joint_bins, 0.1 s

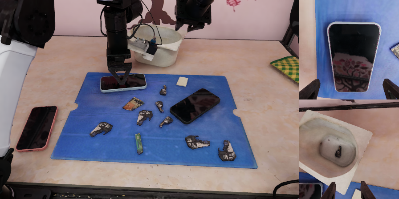R joints 23 122 112 -45 0 21, 504 -86 160, 53 23 -82, 10 -97 -21, 35. L joints -25 131 114 -73 0 53, 398 111 58, 0 1 -100, -98 -19 0, 92. Camera -154 -1 445, 74 3 -68, 4 -100 0

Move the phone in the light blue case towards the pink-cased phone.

127 127 126 127 128 129 97 128 128 128 128 128 128 254
